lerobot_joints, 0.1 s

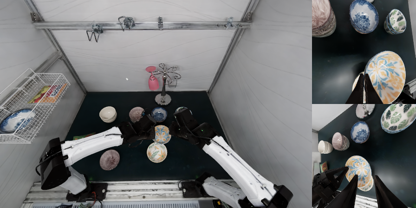R joints 31 63 62 -53 3 46, 252 -160 205, 52 26 -82, -14 -91 -38, 39. L joints -56 97 76 -36 -9 -50, 267 -38 140, 43 -35 -83, -14 -94 33, 5. Camera -62 -61 798, 64 -1 -76, -1 -100 0
{"right_j1.pos": 31.3, "right_j2.pos": 63.5, "right_j3.pos": 61.7, "right_j4.pos": -52.8, "right_j5.pos": 2.8, "right_j6.pos": 45.5, "right_grip.pos": 42, "left_j1.pos": -55.6, "left_j2.pos": 97.4, "left_j3.pos": 76.1, "left_j4.pos": -36.2, "left_j5.pos": -9.3, "left_j6.pos": -49.8, "left_grip.pos": 5}

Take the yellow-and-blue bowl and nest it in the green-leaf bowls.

{"right_j1.pos": 31.7, "right_j2.pos": 62.5, "right_j3.pos": 60.8, "right_j4.pos": -53.5, "right_j5.pos": 5.2, "right_j6.pos": 45.6, "right_grip.pos": 43, "left_j1.pos": -55.6, "left_j2.pos": 96.8, "left_j3.pos": 76.0, "left_j4.pos": -35.9, "left_j5.pos": -9.2, "left_j6.pos": -49.7, "left_grip.pos": 0}
